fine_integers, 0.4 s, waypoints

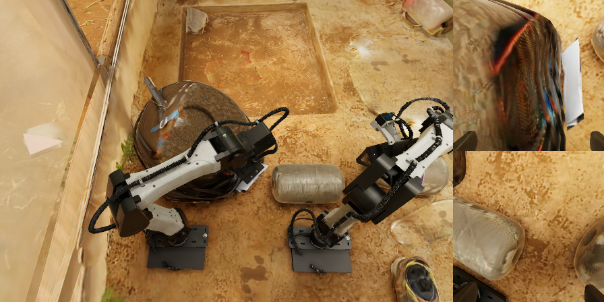R 206 -370 197, 30 35 -89, 36 -90 -23, 94. L 187 34 214, 44 -5 -90, -64 -72 -27, 94. Camera -195 48 957, 48 3 -88, 2 -100 -2
20601,-37038,19667,-27531,-4625,-5262,9400,18730,3416,21352,-27257,11261,-6602,9400

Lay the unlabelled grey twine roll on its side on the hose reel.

16923,-39903,14218,-24500,-4460,-10002,9400,12607,-7535,13799,-25954,12535,-10369,9400
